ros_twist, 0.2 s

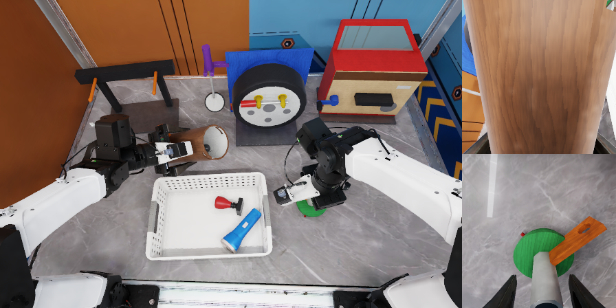R 246 -182 69, 1 1 -100, 96 28 1, 56. L 351 144 148, 48 -76 -44, -80 -17 -57, 83. Camera -5 -11 720, 50 7 -86, 3 -100 -6

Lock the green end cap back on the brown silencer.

right_twist: {linear: {x: 0.000, y: 0.001, z: 0.006}, angular: {x: 0.01, y: -0.01, z: 0.00}}
right_gripper: {position: 0.055}
left_twist: {linear: {x: 0.000, y: 0.000, z: 0.000}, angular: {x: 0.00, y: 0.00, z: 0.00}}
left_gripper: {position: 0.043}
